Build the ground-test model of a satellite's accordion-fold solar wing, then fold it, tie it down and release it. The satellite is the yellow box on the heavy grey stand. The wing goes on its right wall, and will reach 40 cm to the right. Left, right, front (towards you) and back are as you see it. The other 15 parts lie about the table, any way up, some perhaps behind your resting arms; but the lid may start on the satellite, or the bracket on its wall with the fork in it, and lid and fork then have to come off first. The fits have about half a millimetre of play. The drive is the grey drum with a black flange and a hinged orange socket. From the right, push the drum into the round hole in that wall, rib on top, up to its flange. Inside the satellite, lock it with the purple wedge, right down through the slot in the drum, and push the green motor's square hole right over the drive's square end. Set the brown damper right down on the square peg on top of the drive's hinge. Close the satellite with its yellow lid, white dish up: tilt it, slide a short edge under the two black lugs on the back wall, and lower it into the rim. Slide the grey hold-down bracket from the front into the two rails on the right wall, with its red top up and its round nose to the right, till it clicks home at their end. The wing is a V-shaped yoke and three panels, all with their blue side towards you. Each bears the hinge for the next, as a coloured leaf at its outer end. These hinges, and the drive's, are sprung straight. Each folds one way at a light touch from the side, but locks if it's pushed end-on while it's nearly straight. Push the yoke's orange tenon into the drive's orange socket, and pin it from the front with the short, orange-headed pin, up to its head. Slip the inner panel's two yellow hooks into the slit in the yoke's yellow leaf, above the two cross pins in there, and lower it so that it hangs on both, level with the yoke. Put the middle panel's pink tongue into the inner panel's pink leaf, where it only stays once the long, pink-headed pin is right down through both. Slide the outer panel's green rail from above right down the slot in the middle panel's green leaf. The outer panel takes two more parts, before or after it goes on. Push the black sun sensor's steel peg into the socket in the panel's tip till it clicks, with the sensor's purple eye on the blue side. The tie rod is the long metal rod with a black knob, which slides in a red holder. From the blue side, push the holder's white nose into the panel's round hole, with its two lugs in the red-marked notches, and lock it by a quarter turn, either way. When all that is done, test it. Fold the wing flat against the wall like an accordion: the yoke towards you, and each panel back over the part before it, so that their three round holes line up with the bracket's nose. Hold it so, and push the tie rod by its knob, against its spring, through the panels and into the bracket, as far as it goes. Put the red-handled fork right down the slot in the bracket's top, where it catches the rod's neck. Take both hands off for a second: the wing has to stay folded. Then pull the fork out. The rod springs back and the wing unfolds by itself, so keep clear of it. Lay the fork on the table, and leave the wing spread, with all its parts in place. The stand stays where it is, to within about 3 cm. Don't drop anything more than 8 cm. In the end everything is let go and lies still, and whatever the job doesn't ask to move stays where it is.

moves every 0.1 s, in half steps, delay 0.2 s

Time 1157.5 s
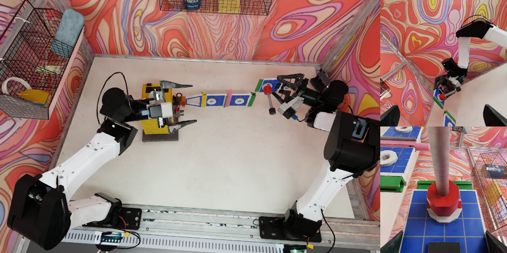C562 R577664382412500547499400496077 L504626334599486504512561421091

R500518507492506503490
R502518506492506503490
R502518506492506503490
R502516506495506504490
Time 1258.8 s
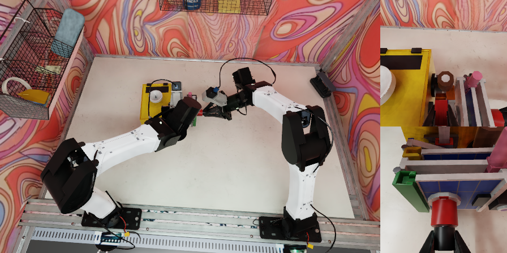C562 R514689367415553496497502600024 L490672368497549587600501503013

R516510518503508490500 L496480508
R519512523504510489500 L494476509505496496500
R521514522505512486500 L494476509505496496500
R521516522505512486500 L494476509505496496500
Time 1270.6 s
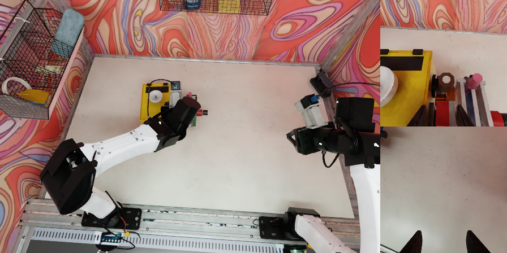C562 R579652325480582553595504530046 L489671368497548588600500504034

R514502499502506493500 L500502500500500500466
R514502499502506493500 L500502500500500500466
R514502499502506493500 L500502500500500500486
R514502499503506490500 L497502500498500501490
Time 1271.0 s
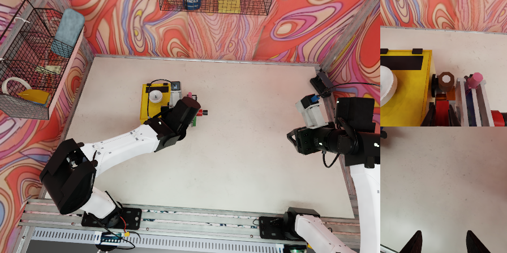C562 R579652325480582554595504530046 L489672368497548588600500503013

R514502499503506490500 L497502500500500500490
R516502498503506490500 L497502500500500500490
R517502500503508490500
R517502500503508490500
R517502500504508492500
R517502500502508493500
R517502500502506493500
R517502500502506493500
R514502499504506492500
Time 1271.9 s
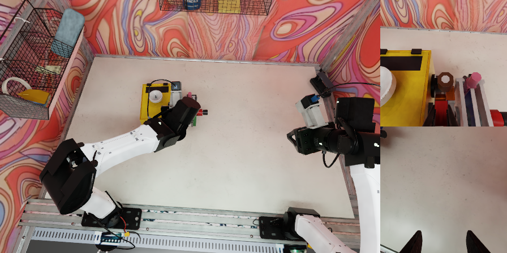C562 R579652325480582554595504530046 L490672368497548588600500503011

R514502499502506493500
R514502499502506493500
R514502499503506490500
R514502499503506490500
R517502500504506492500
R517502500504508492500
R517502500503508490500 L500492503502498499507
R514502499504506492500 L500482507506498495500
R517502500504508492500 L500480507506498495500
R517502500502508493500 L500478507506498495500
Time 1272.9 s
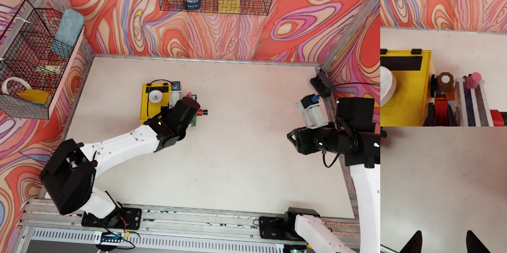C562 R579652325480582554595504530046 L489672368498548588600500503011

R517502500502506493500 L500476507506498495500
R517502500504506492500 L500472507506498495500
R514502499504506492500 L500470507506498495500
R514502499502506493500 L500466507506498495500
R514502499502506493500 L500462507506496495500
R514502499503506490500 L500458507508496497500
R514502499503506490500 L500454507508496497500
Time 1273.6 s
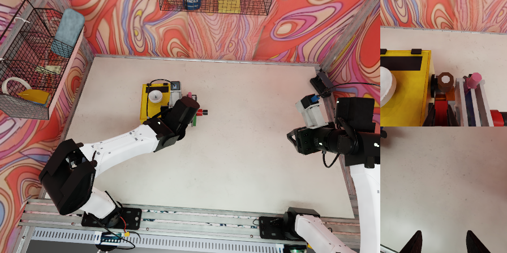C562 R579652325480582554595504530046 L489672368498548588600499503012

R517502500502506493500 L500450507508496497500
R517502500504508492500 L500444507508496497500
R517502500503506490500 L500438507508496497500
R514502499504506492500 L500432507510496497500
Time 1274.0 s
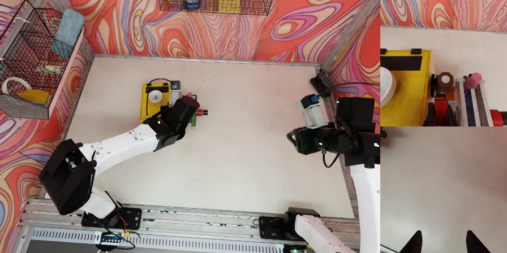C562 R579652325480582554595504530046 L489671368498549587600499502012

R517502500504506492500 L499428506512496496500
R517502500503508490500 L499424506512496496500
R514502499504506492500 L499420506512496496500
R514502499502506493500 L500416503512496496500
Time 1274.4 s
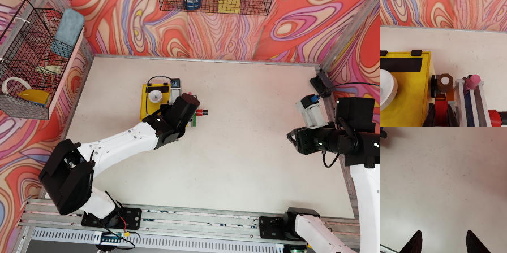C562 R579652325480582554595504530046 L489670369498551586600500502012

R517502500504508492500 L500414500512496496500
R517502500503506490500 L502416496510498497500
R517502500503506490500 L504428492507500500500
R517502500502508493500 L505440494506500501500
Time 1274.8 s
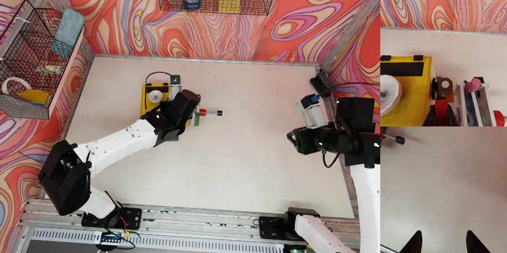C562 R579652325480582554595504530046 L489666369498551586600500502012

R517502500502508493500 L505444494506500501500
R517502500504506492500 L504446495507500500500
R514502499503506490500 L505448496509500498500
R514502499504506492500 L506452495509500498500
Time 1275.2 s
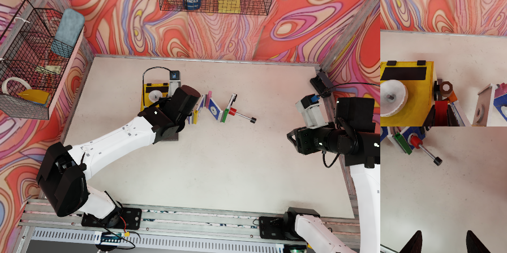C562 R579652325480582554595504530046 L489662369498551586600500502012

R514502499504506492500 L508452497510500497500
R517502500504508492500 L508452497510500497500
R517502500504506492500 L506452498510500497500
R517502500502508493500 L506452498510500497500
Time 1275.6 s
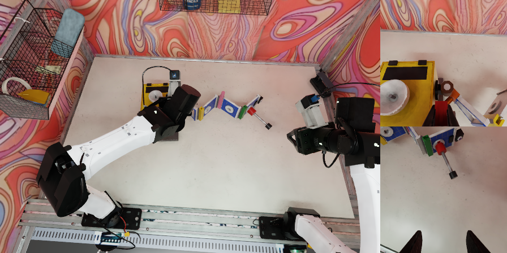C562 R579652325480582554595504530046 L489661368497552585600501502012

R517502500501506492500 L507452500509500496500
R514502499504506492500 L509452498511500494500
R514502499504506492500 L509450498511500494500
R514502499504506492500 L509452498511500494500
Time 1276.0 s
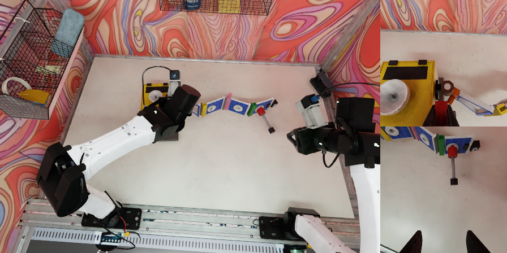C562 R579652325480582553595504530046 L489661368497552585600502502012

R517502500504506492500 L509452498511500494500
R517502500504506492500 L509452498511500494500
R516500501504506492500 L509452498511500494500
R514500502504506492500 L509452498511500494500
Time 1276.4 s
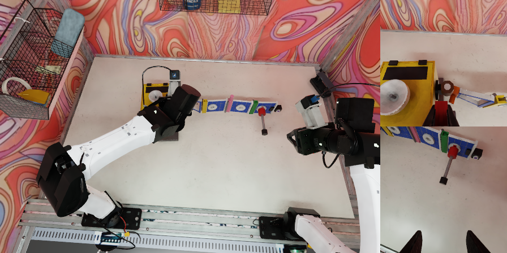C562 R579652325480582553595504530046 L489661368497552585600502502012

R514500502502506493500 L506458498510500497500
R514500502502506493500 L506472498507500500500
R514500502502506493500 L505490496
R514500502502506493500
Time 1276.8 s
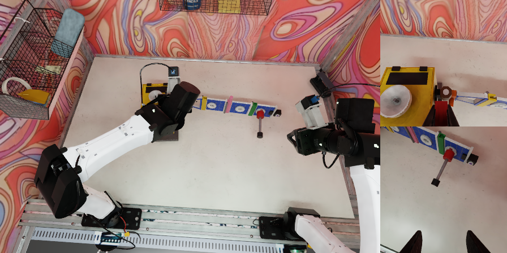C562 R579653325481582553596503529046 L489656369498549587600499503012

R514500502502506493500 L504502499
R514500502502506493500 L504502499
R514500502502506493500 L504502499
R514500502502506493500 L504502499
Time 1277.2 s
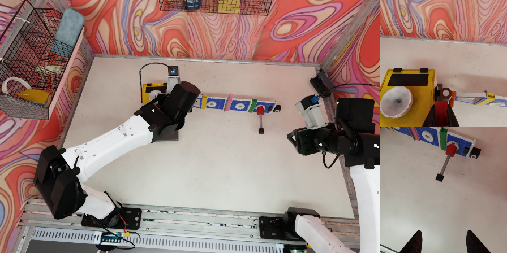C562 R579653325481582553596503529046 L489655368497548588600499504012

R511498502504504495500 L504502499
R507498502502504496500 L504502499
R504498502 L504502499
R502498503
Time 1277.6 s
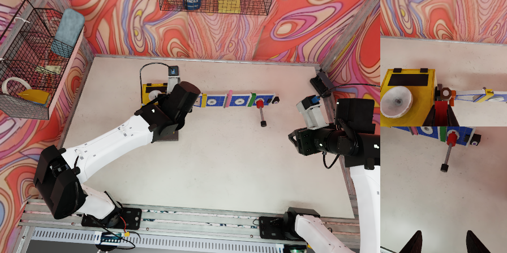C562 R581653324483583554596501528046 L489655368498548588600499503012

R502498503
R502498503
R501498504
hold
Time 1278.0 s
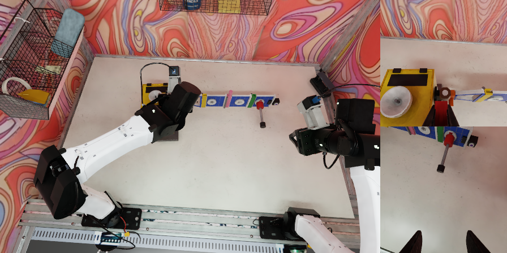C562 R581653324485583554596500527046 L489655368498548588600500503012

hold
hold
hold
hold
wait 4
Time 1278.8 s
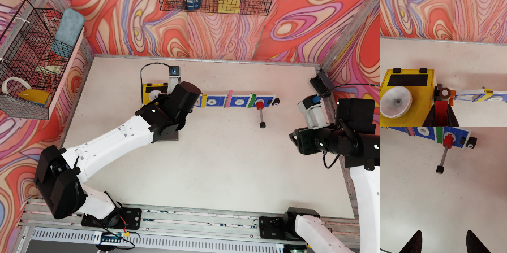C562 R581652325485582555596500526046 L489655368498548588600500503012

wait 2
L507500492495508506500
L514500485491514512500
L521498475484524519500
L525502467479532525500
L524506458474538532500
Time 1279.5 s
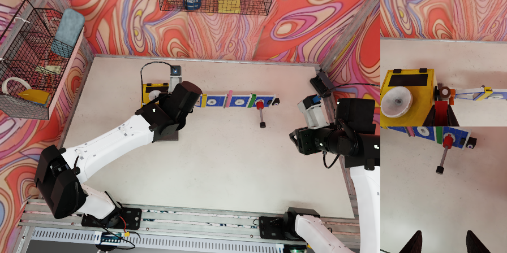C562 R581652325485582555596500526046 L490654368498549587600503500012

L522510452471542534500
L520514446469544535500
L517516443469544535500
L514516438469546535500
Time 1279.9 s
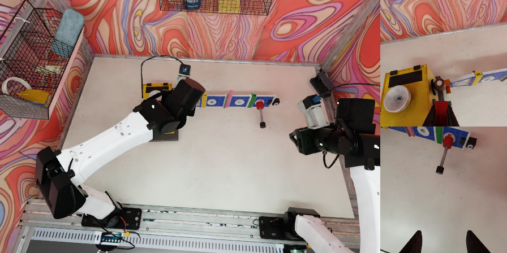C562 R581652325485582555596500526046 L494652363505557582598515484012

L510516436469546535500
L506514431471546534500
L502514429469548533500
L498516427469548533500
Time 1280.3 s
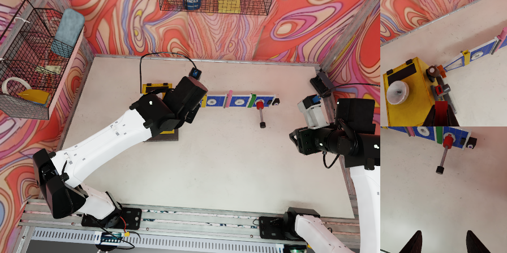C562 R581652325485582555596500527046 L496650355512567573589526462012

L495516426469546533500
L498532437469544535500
L502550446468540538500
L504576462466534542500
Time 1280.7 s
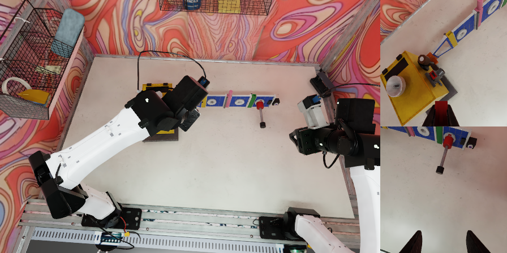C562 R581652325485582555596500527046 L497650346515577562574533441012

L506590471466532545500
L502592476468530544500
L501586477469530543500
L498580474470530540500
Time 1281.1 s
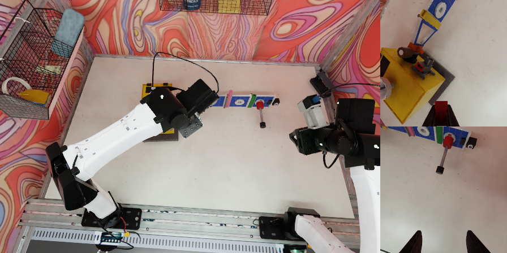C562 R581652325485582555596500527046 L498660342507587549556537426012

L498578474470530540500
L496578471467530539500
L492580469464528539500
L487578465463528537500
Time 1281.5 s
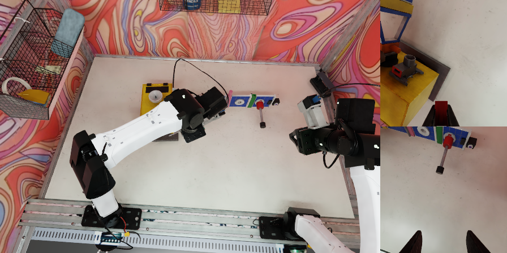C562 R581652325485582555596500527046 L498673341493593537537537415012

L480574463461528538500
L478570459461528538500
L475570459460528540500
L474566457458526538500
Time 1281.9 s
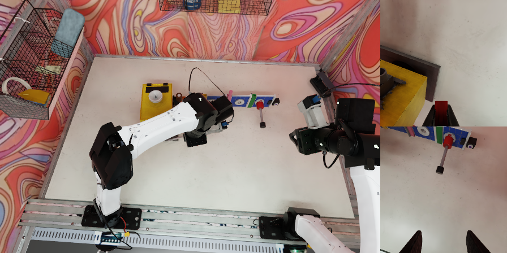C562 R581652325485582555596500527046 L498685339480595525519529406012

L472562459460524537500
L470554460462520533500
L472548461466518528500
L474532465473512520500
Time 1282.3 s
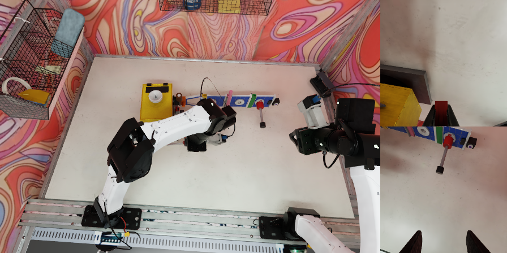C562 R581652325485582555596500527046 L497696336466593515502517401012

L477528469477508517500
L477526469481504514500
L477530469481502514500
L476530471482500513500
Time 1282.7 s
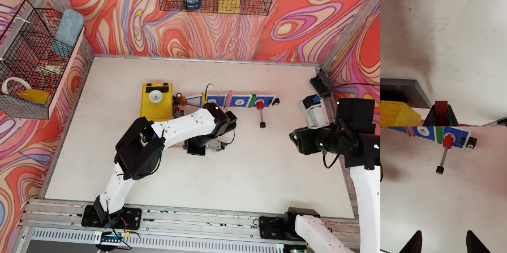C562 R581652325485582555596500527046 L496701335460591511495509401012

L477528472484500512500
L477528472486500511500
L480530473487498509500
L480530473486498508500
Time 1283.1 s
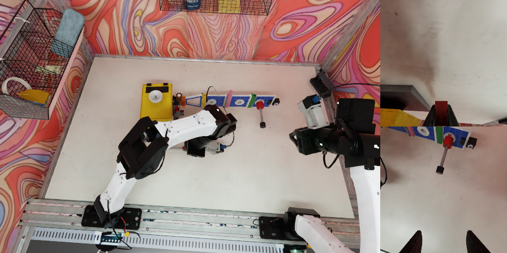C562 R581652325485582555596500527046 L495704334458590509493507400012

L481526474486498508500
L479520475486498508500
L479516475487498509500
L478514474487498509500
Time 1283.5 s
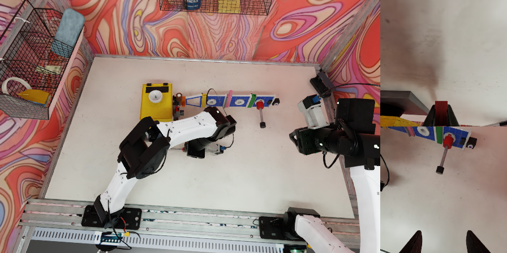C562 R581652325485582555596500527046 L495706334458590509493507401012

L477512475487498509500
L477512472487498509500
L477512472487498509500
L477512472487498509500
L477512472487498509500
L477510472487498509500
L481508477489498508500
L483506480489498508500
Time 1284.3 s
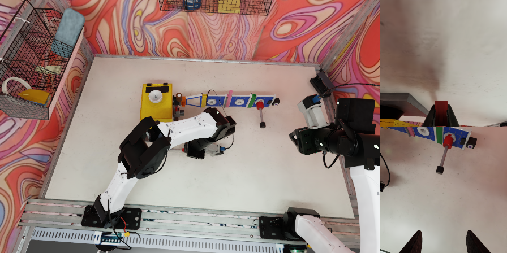C562 R581652325485582555596500527046 L495707334458590509492506400012

L483504480490498507500
L483504480490498507500
L484504482490498507500
L484504482490498507500
L483504480490498507500
L484504482490498507500
L484504482490498507500
L484504482490498507500
L484504482490498507500
L483508483490496507500
L482512489489496506500
L483516490492496506500
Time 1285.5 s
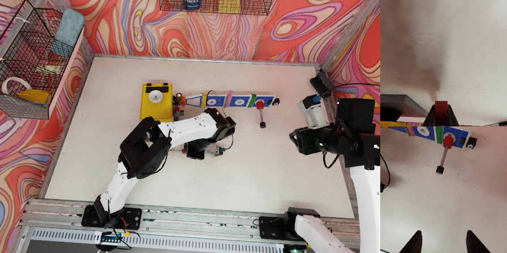C562 R581652325485582555596500527046 L495707333457590508493505400012

L485516493494496505500
L488516494495498504500
L490514497
L493514498
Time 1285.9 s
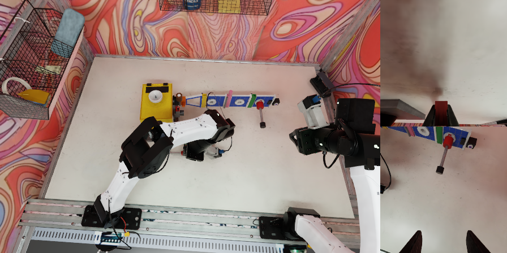C562 R581652325485582555596500527046 L494709332456590505493502400012

L494514499
L494512499
L496512501
L496510501
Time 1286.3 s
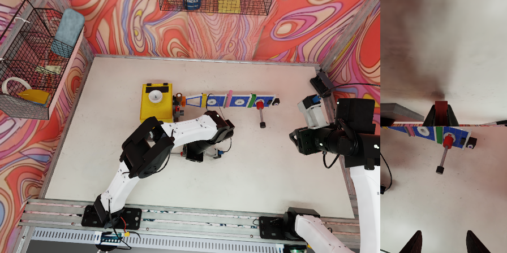C562 R581652325485582555596500527046 L493710331455589504493501400012

L494508499
L494506499
L494504499
L494504499
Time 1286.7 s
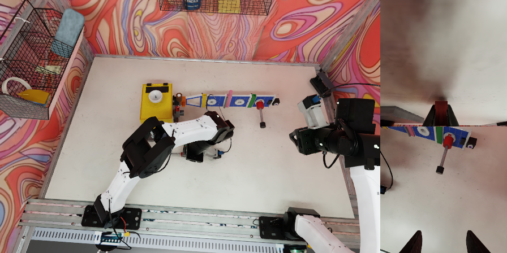C562 R581652325485582555596500527046 L493711331455589504493501400012

L494504499
L494504499
L494504499
L494504499
L494504499
L496502501
L497502502
L497500502
L497500502
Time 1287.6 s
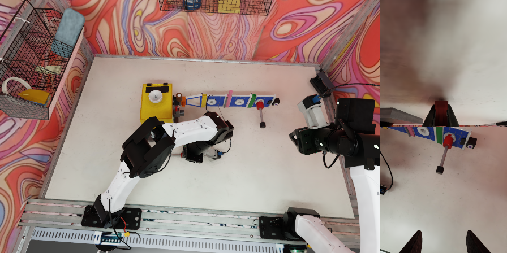C562 R581652325485582555596500527046 L493712331455589504493501400012

L497500502
L497500502
L497500502
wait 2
L498500501500500500514
L500500500500500500514
L500500500500500500509
hold
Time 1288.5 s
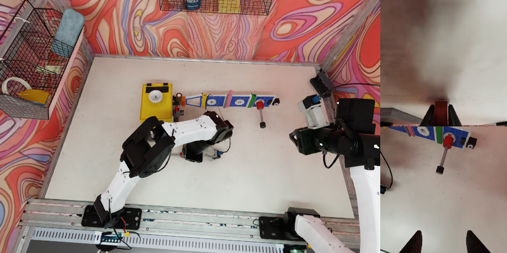C562 R581652325485582555596500527046 L493712331455589503494501400020

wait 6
L509486498
L518472497
L525450497502498496500
L528434497504494492500
L510424497508484487500
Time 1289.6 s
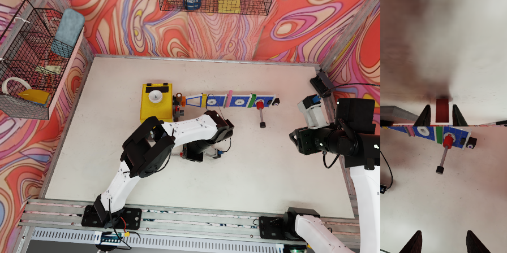C562 R581652325485582555596500527046 L494710332456590503494501400024

L499418498512474479500
L488412501516468471500
L484410505519464466500
L480420507520460463500
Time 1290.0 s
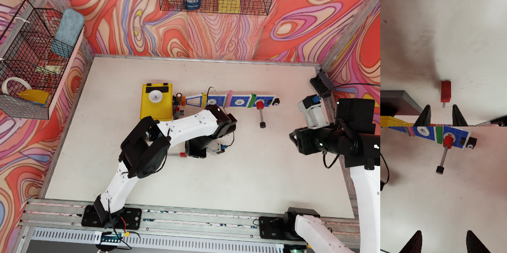C562 R581652325485582555596500527046 L496703332461592503500504400024

L486434508522460462500
L490440507522460459500
L493438508524462458500
L494436509524462455500
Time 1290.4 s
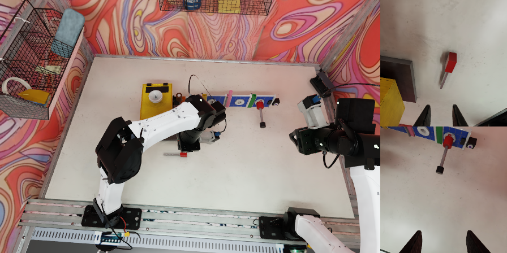C562 R581652325485582555596500527046 L491693333474596505519510402024

L493436510524462455500
L492438509523462453500
L492440509523462453500
L492442506523462453500
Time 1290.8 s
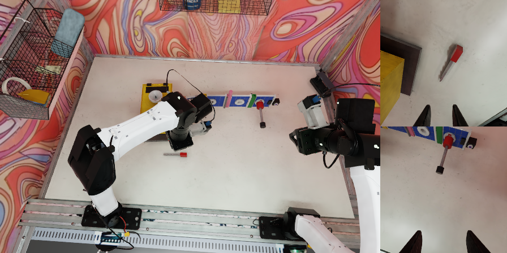C562 R581652325485582555596500527046 L487685332489599510538514409024

L493440508523462453500
L493442508522464452500
L493442508523464451500
L495446506523468453500
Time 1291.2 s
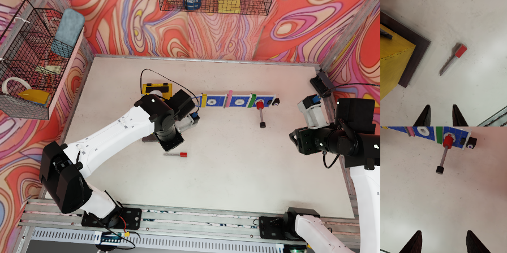C562 R581652325485582555596500527046 L482679331504598517556512418024

L498448507521470455500
L502452509520476460500
L504458509518478464500
L507462510516482468500
